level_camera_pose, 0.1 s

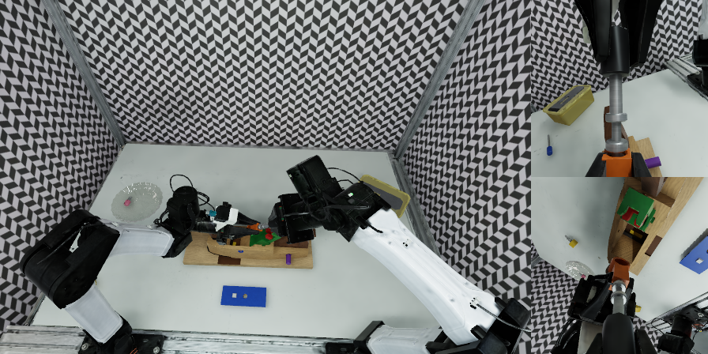R 27 565 339, -52 80 31, 18 46 -87, 21. L -20 631 366, 99 4 -10, -11 30 -95, 18. Camera 817, 1 76 65, 100 -1 0
R507641335448580531518546413021 L495658342599504490489530405018

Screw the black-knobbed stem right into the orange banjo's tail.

R507641335448580531518546413000 L495658342599504490489530405000
